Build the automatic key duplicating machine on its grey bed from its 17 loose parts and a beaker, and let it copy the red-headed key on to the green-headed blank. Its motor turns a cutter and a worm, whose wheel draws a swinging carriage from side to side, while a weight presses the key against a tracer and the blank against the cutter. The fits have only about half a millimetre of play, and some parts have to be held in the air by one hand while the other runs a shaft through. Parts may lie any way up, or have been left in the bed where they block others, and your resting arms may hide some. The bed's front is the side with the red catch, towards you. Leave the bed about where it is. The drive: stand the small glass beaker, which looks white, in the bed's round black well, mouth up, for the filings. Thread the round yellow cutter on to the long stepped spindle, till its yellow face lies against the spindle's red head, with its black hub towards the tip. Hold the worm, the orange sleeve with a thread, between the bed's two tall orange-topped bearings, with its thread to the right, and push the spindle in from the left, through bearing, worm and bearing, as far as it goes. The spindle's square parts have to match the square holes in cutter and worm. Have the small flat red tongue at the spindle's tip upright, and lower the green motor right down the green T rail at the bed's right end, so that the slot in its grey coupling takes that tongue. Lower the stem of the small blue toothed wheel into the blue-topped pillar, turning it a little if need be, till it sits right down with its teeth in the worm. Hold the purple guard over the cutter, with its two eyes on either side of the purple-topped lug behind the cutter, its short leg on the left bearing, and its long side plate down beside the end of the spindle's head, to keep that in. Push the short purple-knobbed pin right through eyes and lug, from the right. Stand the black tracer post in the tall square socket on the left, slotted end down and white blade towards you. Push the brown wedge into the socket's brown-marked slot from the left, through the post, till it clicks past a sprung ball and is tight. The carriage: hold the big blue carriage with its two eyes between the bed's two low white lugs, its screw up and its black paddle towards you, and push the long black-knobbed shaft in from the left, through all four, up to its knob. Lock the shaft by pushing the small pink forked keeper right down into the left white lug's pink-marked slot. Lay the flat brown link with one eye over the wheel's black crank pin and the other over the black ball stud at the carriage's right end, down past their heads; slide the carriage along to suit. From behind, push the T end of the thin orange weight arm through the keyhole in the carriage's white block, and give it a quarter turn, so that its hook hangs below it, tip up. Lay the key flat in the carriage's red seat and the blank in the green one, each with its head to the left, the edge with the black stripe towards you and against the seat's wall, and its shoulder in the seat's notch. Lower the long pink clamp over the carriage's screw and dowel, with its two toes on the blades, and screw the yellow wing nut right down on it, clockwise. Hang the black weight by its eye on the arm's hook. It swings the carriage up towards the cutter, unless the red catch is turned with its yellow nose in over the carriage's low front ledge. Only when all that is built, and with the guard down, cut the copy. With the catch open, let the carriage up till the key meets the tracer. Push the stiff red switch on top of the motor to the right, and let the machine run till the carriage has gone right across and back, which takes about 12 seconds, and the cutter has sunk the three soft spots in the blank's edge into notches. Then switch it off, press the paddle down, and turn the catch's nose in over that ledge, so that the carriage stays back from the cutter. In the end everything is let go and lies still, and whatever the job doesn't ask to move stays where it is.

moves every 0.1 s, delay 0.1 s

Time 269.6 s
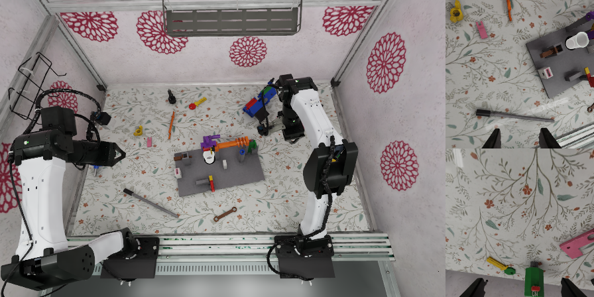C564 R562689354523597497485507599060 L419661322529589535595478479034

R554486517512499471500
R540486514510499478500
R539489518510499481500
R540493521510499482500
R540497521509500482500
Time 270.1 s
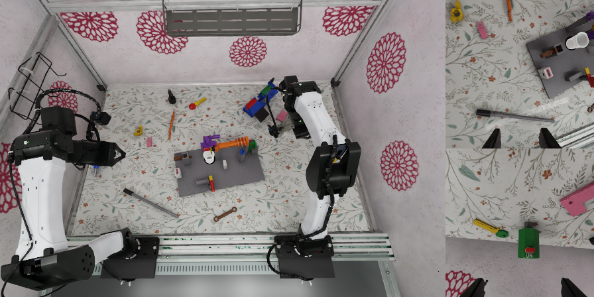C564 R577689360547588505485502599060 L419661323529589535595478479034

R541505521507500485500
R539513522506499487500
R539521522504499489500
R537526517502500491500
R532524514502500493500
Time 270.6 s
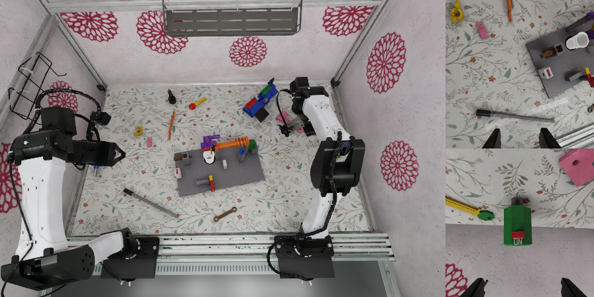C564 R591694366558581510486498599060 L419661323529589535595478479034

R527520509501500494500
R522516507501499495500
R517511506501499495500
R514509502500500495500
R513508500500501496500
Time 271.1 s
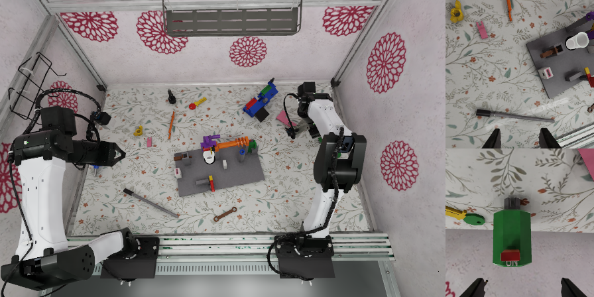C564 R598701369560579510486498599060 L419661323529589535595478479034

R512508497499501496500
R513509495499501496500
R512509495498501496500
R512508496498501496500
R512506497499501497500
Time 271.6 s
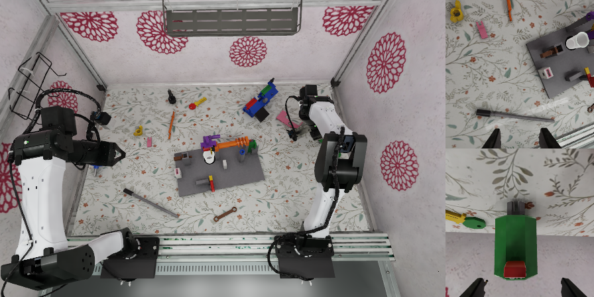C564 R601704368560579509486499599060 L419661323529589535595478479034

R510505497499501497500
R508504497499501497500
R506502498499501497500
R505502498499500497500
R505502498499500497500
R505501498500501497500
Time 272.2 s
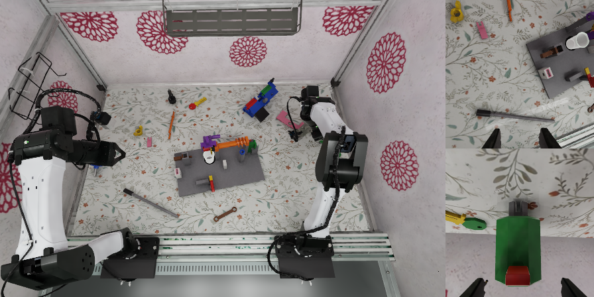C564 R602705368560579508487500599060 L419661323529589535595478479034

R505501498500501497500
R504500499
R503500500
hold
hold
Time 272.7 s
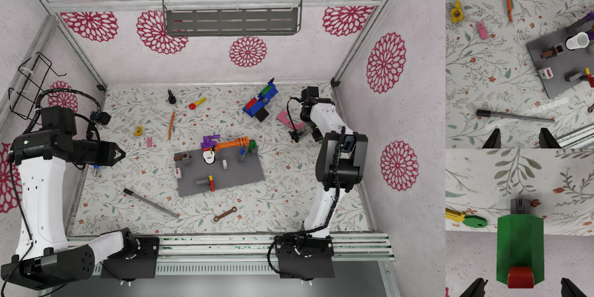C564 R603706367563578508487500599060 L418661323529589536595478479034

hold
hold
R506507502501500499500
R511513505
R511513505
R510513504
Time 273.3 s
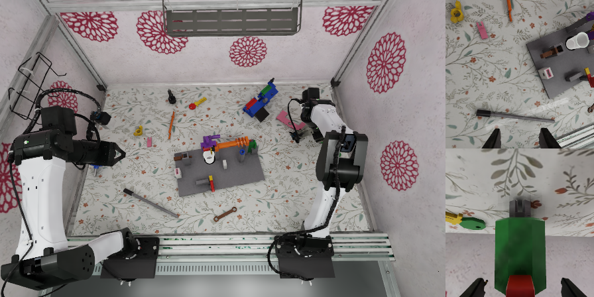C564 R605708367563577508488500599060 L418661323529589536595478479034

R507510503
R504506502
R505506503
R505506503
R505507503
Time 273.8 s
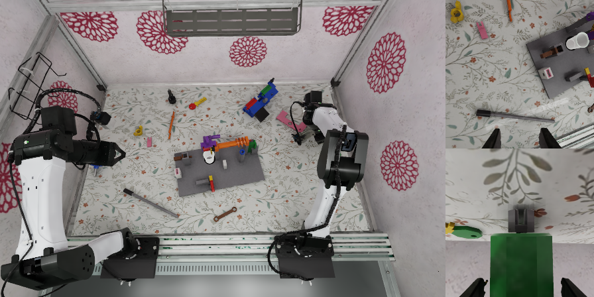C564 R608712368564577508488499599060 L418661323529589536595478479034

R505507502
R504507501
R504507500499499500500
R503505501
R502503501
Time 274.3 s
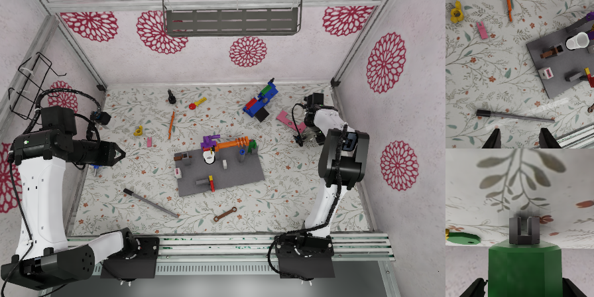C564 R610715367564577507488500599060 L418661323529589536595478479034

R500501502
R500499502
hold
hold
R499499501500500501460
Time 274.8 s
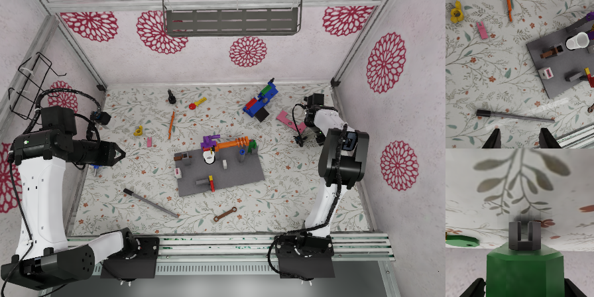C564 R611715367564577507488501599060 L418661323529589536595478479034

R499499501500500501460
R499499501500500501460
R499499501500500501460
R499499501500500501460
hold
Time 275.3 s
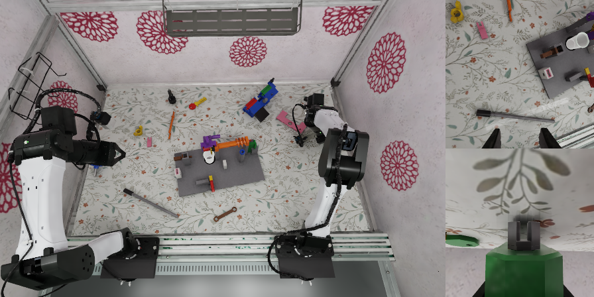C564 R611715368564576507488501599044 L418661323529589536595478479034

hold
hold
hold
hold
hold
R498491496498500502490
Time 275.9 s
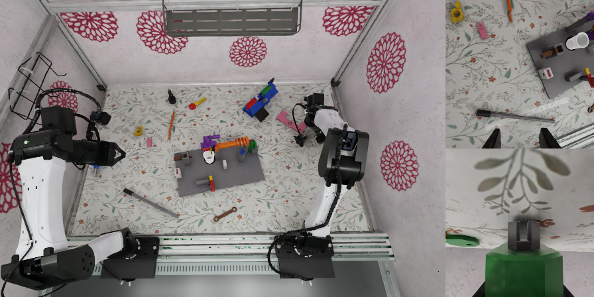C564 R611715368564577507488501599044 L418661323529589536595478479034

R496483491496500503490
R484477497498499508490
R474471506501498512490
R471470513505498513490
R465470515507497515490
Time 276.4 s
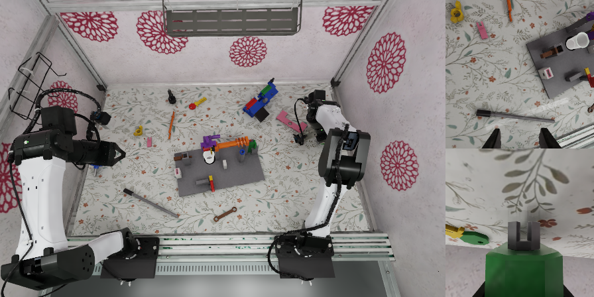C564 R607712367556583503486505599044 L418661323529589536595478479034

R457474513506497517490
R460476509505497516490
R457474509505498517490
R455474507505498519490
R459476505504499517490
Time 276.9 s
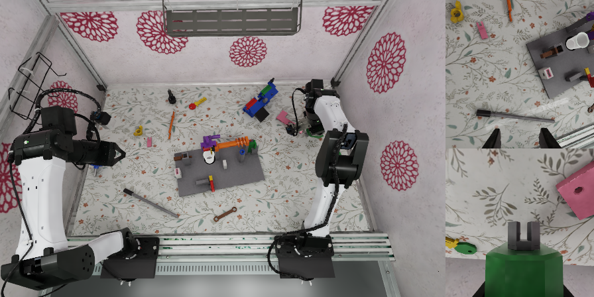C564 R594706371537593508482499598044 L418661323529589536595478479034

R455476504504498518490
R452476502503498519490
R455477501503499518490
R454475499502499519490
R452475497501499520490
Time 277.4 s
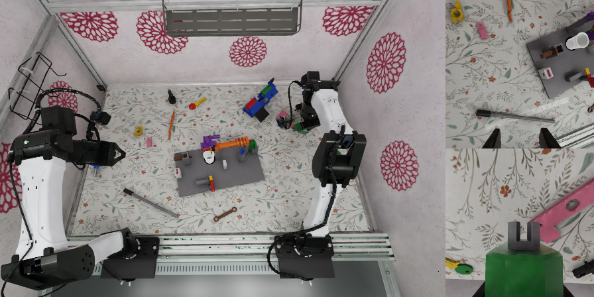C564 R580700373517598510480494598044 L418661323529589536595478479034

R454476496501499519490
R451476494500499520490
R449476491498499521490
R452475491498499520490
R451475489498499521490
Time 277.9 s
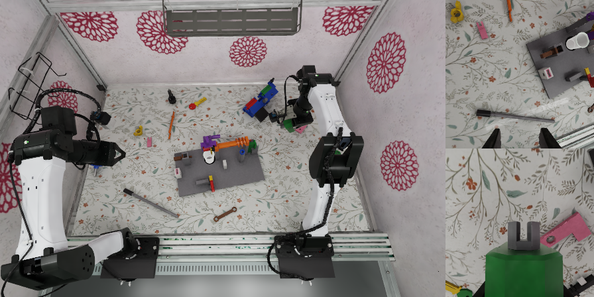C564 R565693371496600508479491597044 L418661323529589536595478479034

R449477485496500522490
R452478485495500521490
R450473484495500522490
R449471482495500523490
R453476481494500521490
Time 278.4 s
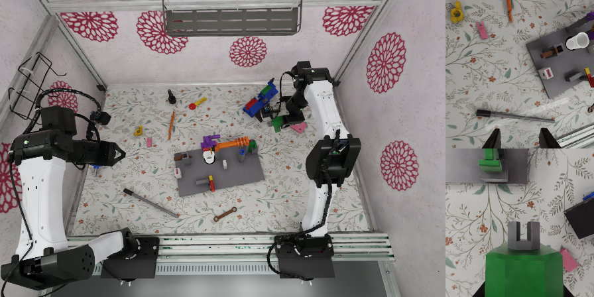C564 R551686368475597504479491597044 L418661323529589536595478479034

R454477478493500520490
R455476477493500520490
R464477482495500517490
R471482483496501514490
R477487482496501511490
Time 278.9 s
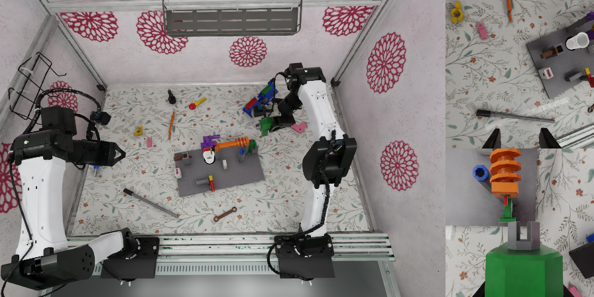C564 R540684362460592495479496598044 L418661323529589536595478479034

R481495485497501509490
R483498489500501508490
R484495495503501508490
R486491496504501508490
R486488497505501508490
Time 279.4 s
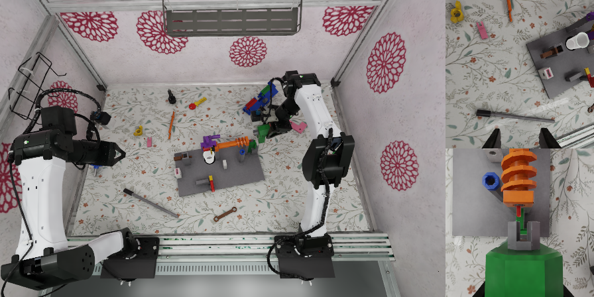C564 R538690358458590488479503598044 L418661323529589536595478479034

R486487494504501507490
R487487493503501507490
R487487493503501507490
R487487493502501507490
R487485494502501507490
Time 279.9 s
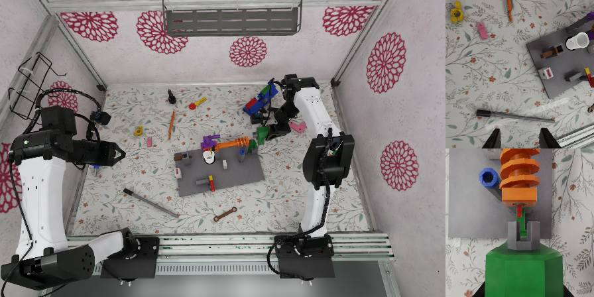C564 R538693358457590488479503598044 L418661323529589536595478479034

R487482495503501507490
R487482495503501507490
R487482495503501507490
R487481494503501507490
R487481494503501507490
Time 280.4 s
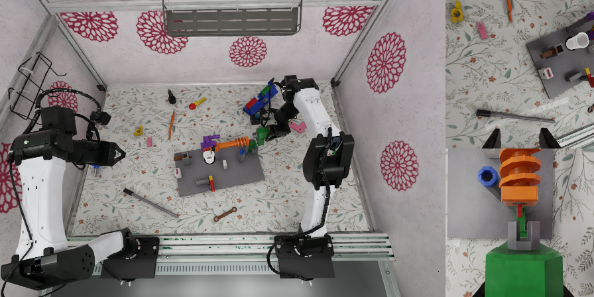C564 R538694358457590488479503598044 L418661323529589536595478479034

R488482495502500506490
R491487497502500504490
R495495499
hold
hold
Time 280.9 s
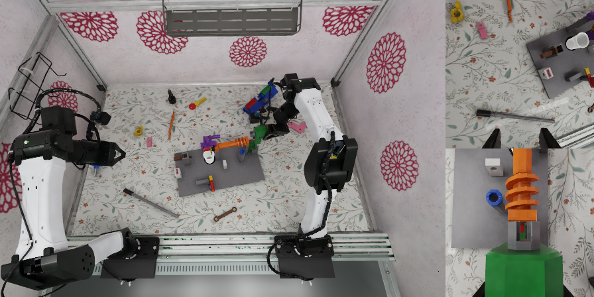C564 R534689356452587491480499598044 L418661323529589536595478479034

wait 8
R501504502500500501490
R501507504501500502490
R500508505502500503490
R500510502501500503490
R500510500500500503490
R501509499499500503490
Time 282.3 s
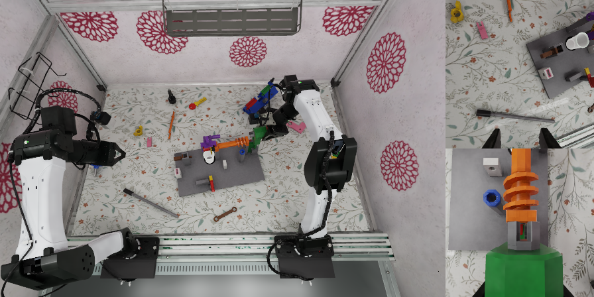C564 R534691356451587490480499598044 L418661323529589536595478479034

R501505500
R501503501
R501502501
R501502501
R501502500
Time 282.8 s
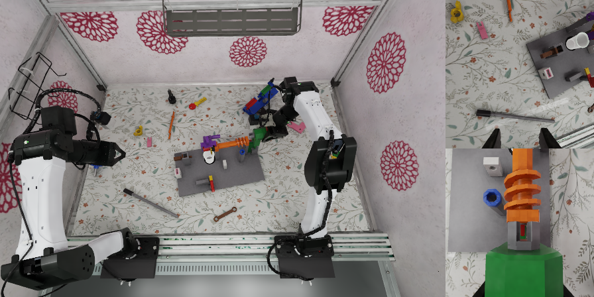C564 R534692356451586490480500598044 L418661323529589536595478479034

R501502500
R502502500
hold
hold
hold
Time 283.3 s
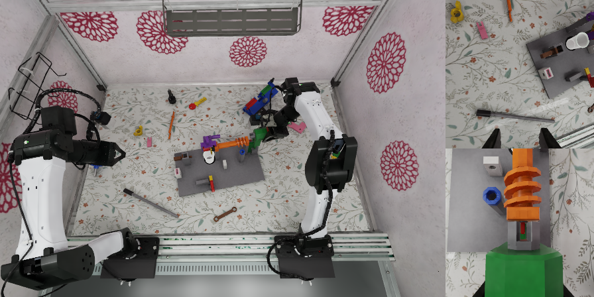C564 R534693356449586490480500598044 L418661323529589536595478479034

hold
hold
R498500500
R497500500
R497500500
R497500500
R498500499
R498500499
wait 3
R499501500
R499502501
R499503501
R499503500
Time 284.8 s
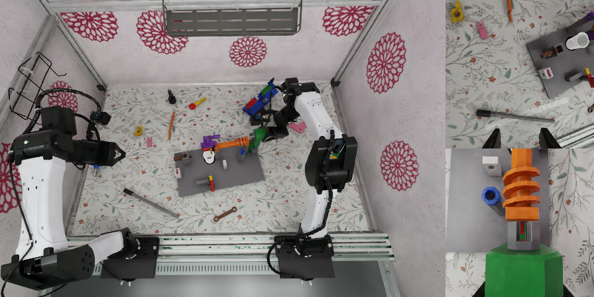C564 R534693356449585491480499598044 L418661323529589536595478479034

R499504500
R499505501501500499490
R500505500
R500505500
R500502501
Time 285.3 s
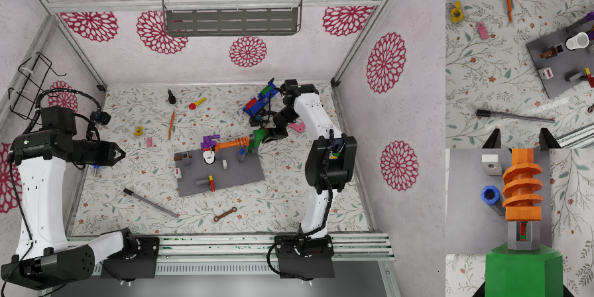C564 R534695356449585490480500598044 L418661323529589536595478479034

hold
R500498500
R500498500
R500498500
R500497500
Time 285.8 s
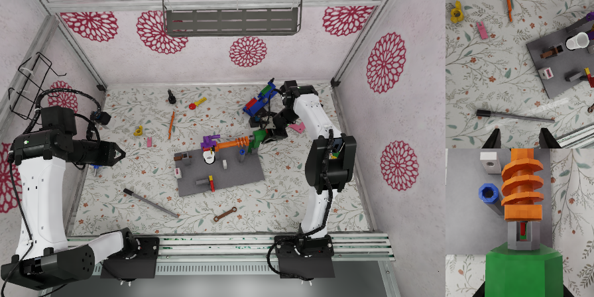C564 R534696356449585490480500598044 L418661323529589536595478479034

R500497500
R500497500
R500497500
R501498501
hold
hold
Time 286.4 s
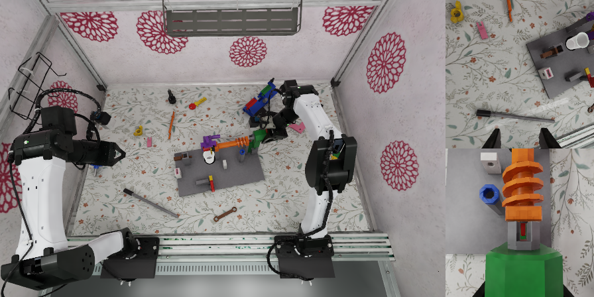C564 R534695356449586491480499598044 L418661323529589536595478479034

hold
R501503501499500500490
R502506501
R503508501
R503508501
R503508501
R503507501
R503507501
R502507501
R501506500
R501505500
R501505500
R501504500
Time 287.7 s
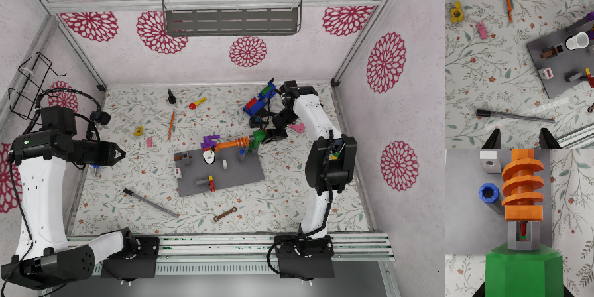C564 R534696356449586491480498598044 L418661323529589536595478479034

R501504500
R501504500
R501504500
R501502500
hold
hold
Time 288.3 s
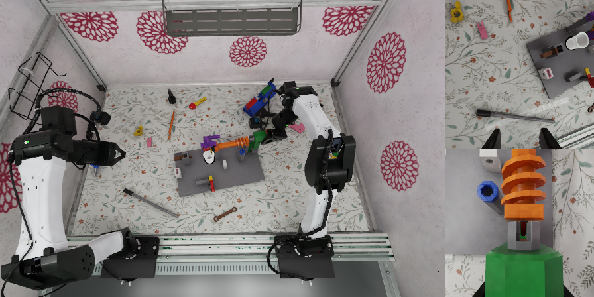C564 R534697356450586490480499598044 L418661323529589536595478479034

hold
R500502501501501501490
R500505502
R500506503
R500505502
R500506500
R500506500500501500490
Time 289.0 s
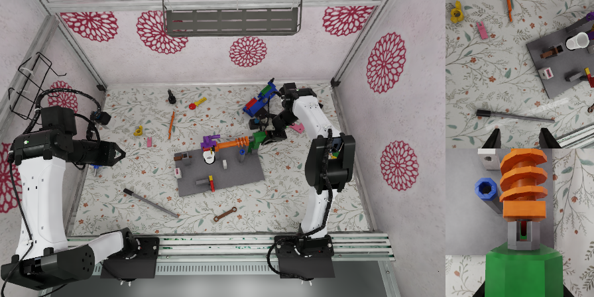C564 R534699356449586490480499598044 L418661323529589536595478479034

R500503500
hold
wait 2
R500503501
R500505503501501500490
R500505503
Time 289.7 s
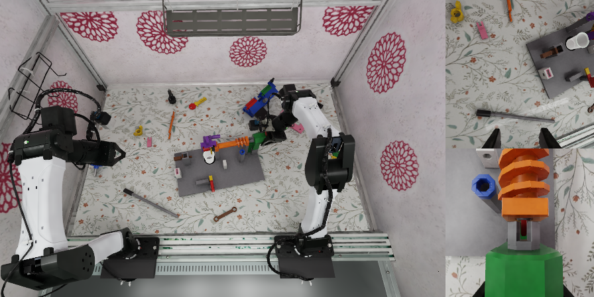C564 R534700356449585491480499598044 L418661323529589536595478479034

R500507502
R500508500500500500490
R500507500
R500507500
R500507500
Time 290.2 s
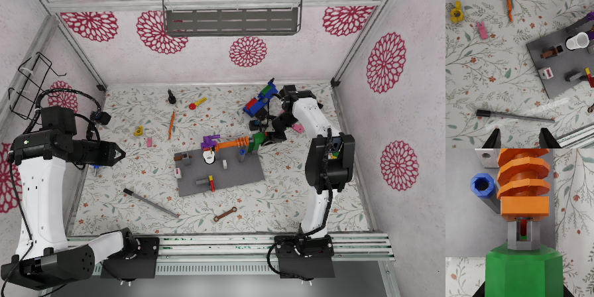C564 R534701356448585491480499598044 L418661323529589536595478479034

R500507500
R500507500
R500507500
R500507500
R500507500
R500507500
R500507500
R500507500
R500507500
R500507500
R501507500500501499490
R502507500500503499490
R500507497499500499490
R498507494498497499490
R499507498499497499490
R499507501499497499490
R500507504
R501507504500499499490
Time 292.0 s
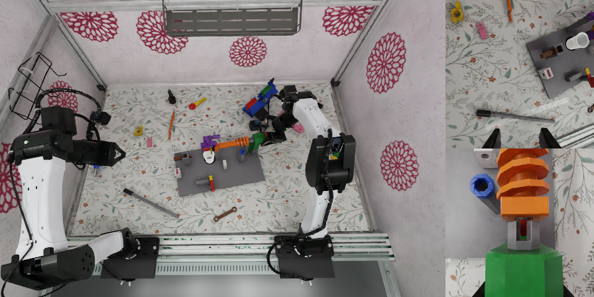C564 R534701356448585491481498598044 L418661323529589536595478479034

R502507503500501499490
R500506501
R498506499500499498490
R498506499
R499505499
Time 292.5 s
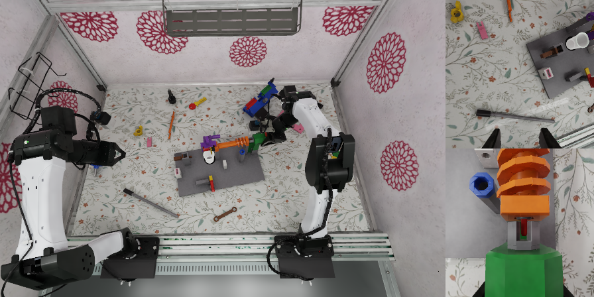C564 R534701356448585491480498598044 L418661323529589536595478479034

R500505500
R500506500
R500505500
R500506500
R500505500
R501505500
R501505500
R500505500
R501505500
R501505500
R501505500
R501503500500500499490 L494505506499494502500
R501501500 L488510512499487504500
L482519517498480506500
L478528519497476507500
R501501500500500500518 L476531519497474507500
R501501500500500500518 L475530520498473508500
